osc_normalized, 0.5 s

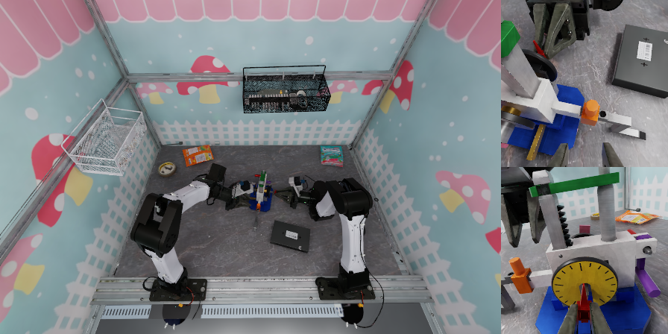R 372 -84 68, 19 98 -1, 97 -19 -13, 12. L 311 54 100, 0 -83 -56, -100 -1 2, 28. Camera -125 46 876, 63 -1 -78, -1 -100 0

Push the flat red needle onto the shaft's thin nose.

[-0.004, 0.001, -0.004, 0.000, 0.000, 0.000, 1.00, 0.000, 0.000, 0.000, 0.000, 0.000, 0.000, 0.39]
